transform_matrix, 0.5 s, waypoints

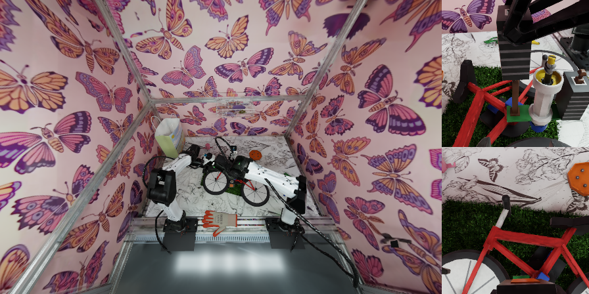R 274 -9 252, 69 -8 -72, -9 -100 2, 36. L 285 79 199, -14 -96 -25, -99 15 0, 41. Camera -116 49 883, 64 1 -77, 0 -100 -2
right matrix: 0.717 -0.094 0.690 0.274 -0.056 -0.995 -0.078 -0.009 0.694 0.017 -0.719 0.252; gripper: 0.036
left matrix: -0.035 -0.989 -0.143 0.285 -0.243 0.147 -0.959 0.079 0.969 0.001 -0.245 0.199; gripper: 0.041

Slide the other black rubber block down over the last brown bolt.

right matrix: 0.717 -0.094 0.690 0.275 -0.061 -0.996 -0.072 -0.010 0.694 0.009 -0.720 0.232; gripper: 0.000
left matrix: -0.035 -0.989 -0.144 0.285 -0.241 0.148 -0.959 0.079 0.970 0.001 -0.243 0.199; gripper: 0.040
